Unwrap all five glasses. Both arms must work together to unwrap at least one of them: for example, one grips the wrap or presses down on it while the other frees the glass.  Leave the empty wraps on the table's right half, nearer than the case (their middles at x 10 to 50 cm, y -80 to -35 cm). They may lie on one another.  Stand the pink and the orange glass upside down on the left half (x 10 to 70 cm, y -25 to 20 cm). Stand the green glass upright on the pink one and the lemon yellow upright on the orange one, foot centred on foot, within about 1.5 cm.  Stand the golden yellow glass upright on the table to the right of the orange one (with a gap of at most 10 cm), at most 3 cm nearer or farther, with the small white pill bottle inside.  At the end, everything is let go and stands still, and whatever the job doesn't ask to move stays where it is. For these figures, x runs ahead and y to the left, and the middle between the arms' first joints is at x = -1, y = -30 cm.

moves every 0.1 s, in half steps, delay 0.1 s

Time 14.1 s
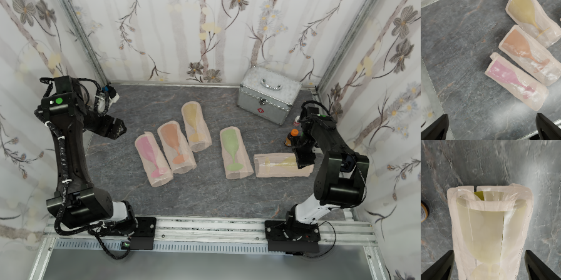C558 R594718363507600499508499400073 L423668368522587543590499457095

hold
R494488501500500500516
R490474500500500500516
R481448498500498500509
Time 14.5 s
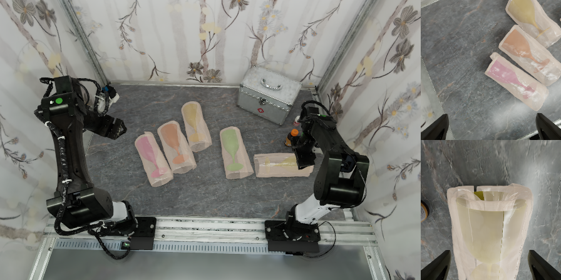C558 R594717363507600499508499400084 L423668368522587543590499457095

R472430494500494497500
R467442490495484494500
R466464485488474489500
R473490482482468487500
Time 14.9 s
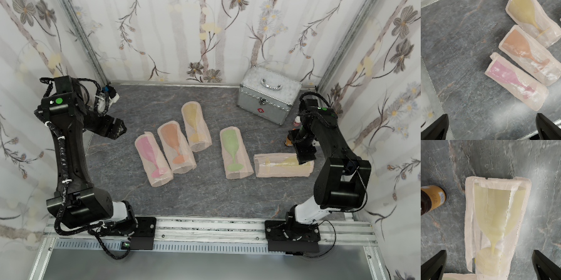C558 R590707364509600503514502401089 L423668368522587543590499457095

R476502485482462484500
R479506492483458482500
R478510496483454482500
R477510497483452480500
